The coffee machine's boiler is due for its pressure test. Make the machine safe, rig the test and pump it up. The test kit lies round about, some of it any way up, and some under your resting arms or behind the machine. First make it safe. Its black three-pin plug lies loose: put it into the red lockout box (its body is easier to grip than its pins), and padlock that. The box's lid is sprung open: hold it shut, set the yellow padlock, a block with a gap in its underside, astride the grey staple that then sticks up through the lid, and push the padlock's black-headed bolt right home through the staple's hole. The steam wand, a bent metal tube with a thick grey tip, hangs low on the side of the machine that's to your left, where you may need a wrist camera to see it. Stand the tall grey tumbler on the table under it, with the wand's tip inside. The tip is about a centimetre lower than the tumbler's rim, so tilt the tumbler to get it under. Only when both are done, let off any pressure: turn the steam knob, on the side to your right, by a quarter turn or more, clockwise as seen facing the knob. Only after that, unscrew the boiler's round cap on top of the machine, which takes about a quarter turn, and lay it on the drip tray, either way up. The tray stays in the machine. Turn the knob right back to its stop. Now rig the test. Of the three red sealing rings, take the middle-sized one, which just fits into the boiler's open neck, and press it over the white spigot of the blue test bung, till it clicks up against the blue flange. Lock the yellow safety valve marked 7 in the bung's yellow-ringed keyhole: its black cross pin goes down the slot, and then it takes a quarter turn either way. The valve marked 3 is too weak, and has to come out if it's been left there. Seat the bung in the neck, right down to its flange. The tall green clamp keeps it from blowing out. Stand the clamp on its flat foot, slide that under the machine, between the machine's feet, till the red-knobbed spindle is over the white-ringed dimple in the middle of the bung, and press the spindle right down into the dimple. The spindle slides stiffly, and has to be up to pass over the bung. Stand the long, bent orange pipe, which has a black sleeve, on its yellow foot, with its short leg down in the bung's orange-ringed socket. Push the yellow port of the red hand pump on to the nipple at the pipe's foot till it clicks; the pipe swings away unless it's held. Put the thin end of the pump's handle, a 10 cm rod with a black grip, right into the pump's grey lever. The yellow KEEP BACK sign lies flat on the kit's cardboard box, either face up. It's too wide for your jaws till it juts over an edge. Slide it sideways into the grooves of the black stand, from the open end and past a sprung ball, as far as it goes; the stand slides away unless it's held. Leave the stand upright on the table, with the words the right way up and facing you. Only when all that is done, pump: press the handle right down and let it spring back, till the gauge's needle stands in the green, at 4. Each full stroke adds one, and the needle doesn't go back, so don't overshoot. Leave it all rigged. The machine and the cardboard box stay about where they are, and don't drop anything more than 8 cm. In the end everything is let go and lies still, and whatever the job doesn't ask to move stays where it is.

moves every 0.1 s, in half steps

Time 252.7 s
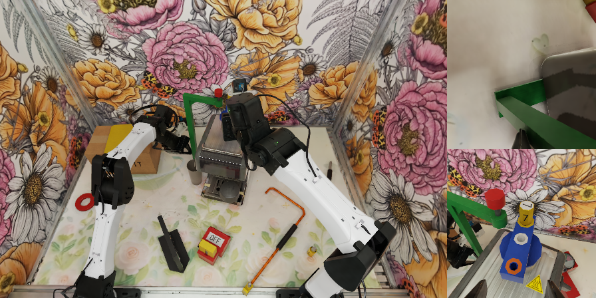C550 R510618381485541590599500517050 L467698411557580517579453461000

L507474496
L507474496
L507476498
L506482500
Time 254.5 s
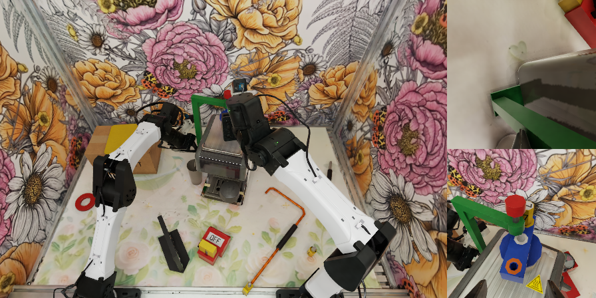C550 R510618381485541590599500517050 L474693410559579519578452460000

L506516508
L502518510
L499520510
L499520510
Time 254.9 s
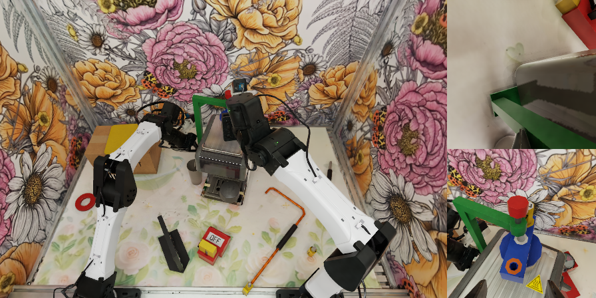C550 R510618381485541590599500517050 L475692410559578519578452460000

L500522508
L499522507
L497526503
L496524502
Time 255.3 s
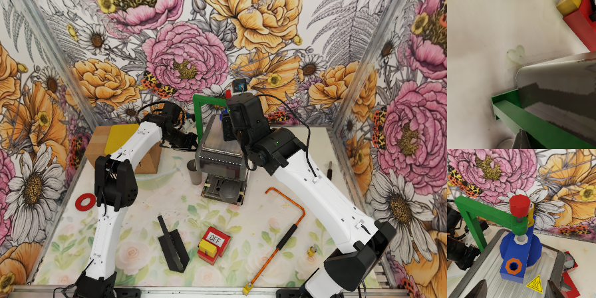C550 R510618381485541590599500517050 L475693411559578519578452460000

L496516502
L496508502
L496502502
L496498502
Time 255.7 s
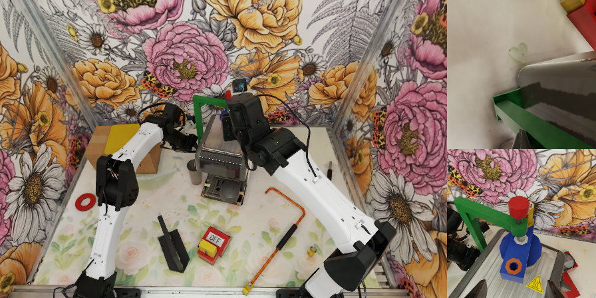C550 R510618381485541590599500517050 L475695411558579519578452460000

L496498502
L497498500
hold
hold
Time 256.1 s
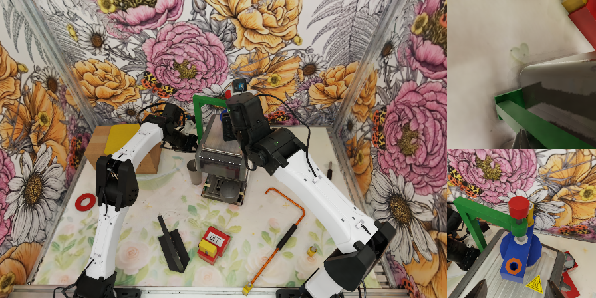C550 R510618381485541590599500517050 L475695411558579519578452460000

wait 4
L504498498
L511498500
L511498500
L508498500
L508496500
L508496500
L508496500
L508496500
L508496500
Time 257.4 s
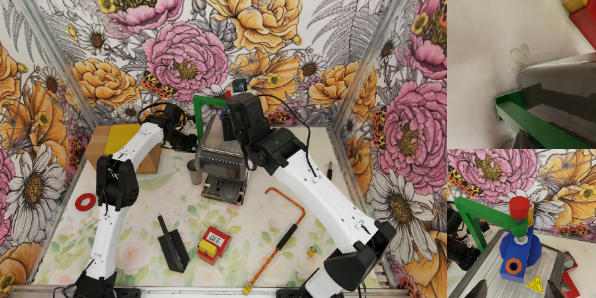C550 R510618381485541590599500517050 L475695411557579520579453461000

L508498500
L506502497
L503506497
L500508497
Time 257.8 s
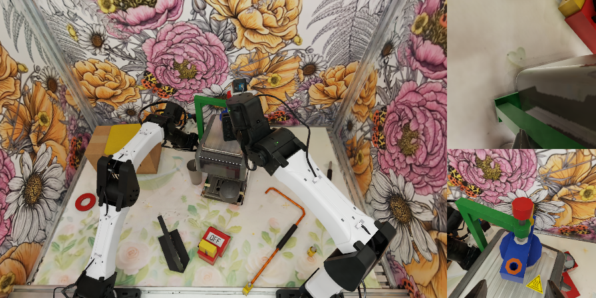C550 R510618381485541590599500517050 L476694412558579520579453460000

L500508497
L498508496
L498504496
hold
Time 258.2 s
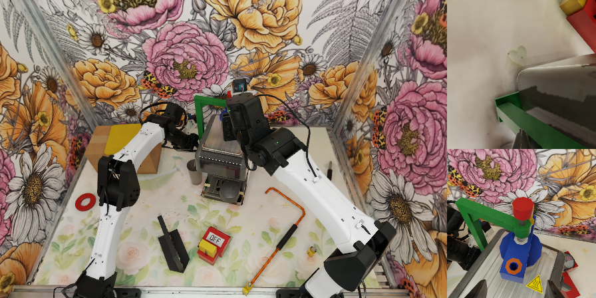C550 R510618381485541590599500517050 L476695411558579520579453460000

hold
L474482495
L449462493
L439438480504498501540
L433412474513496504540
L440388467521494507528
